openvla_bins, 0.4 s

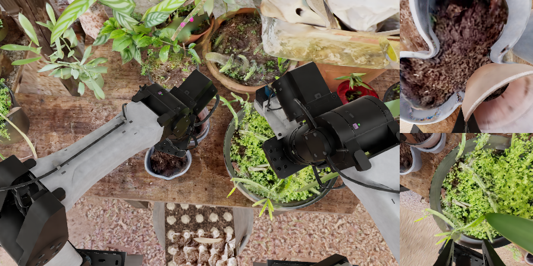R 153 39 600, -8 18 98, 89 -43 15, 36. L -48 9 750, 3 18 98, 29 -94 16, 3. Camera 797, 0 -35 -94

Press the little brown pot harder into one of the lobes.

128 128 128 128 128 128 97 128 128 127 128 128 129 97
